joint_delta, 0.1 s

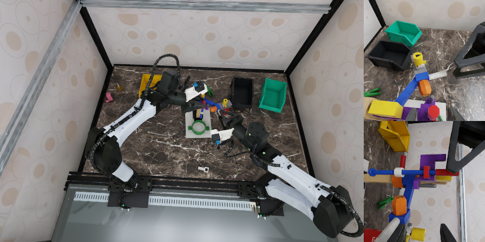R joints 38 51 24 18 -2 -88, 269 -97 240, 77 62 -15, 15 6 99, 36. L joints -33 88 75 -25 41 29, 305 -10 275, 17 -87 -46, -98 -17 -3, 33. Camera -156 48 978, 46 3 -89, 5 -100 0

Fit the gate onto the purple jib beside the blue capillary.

R500500500500500500501 L553454501419540544501
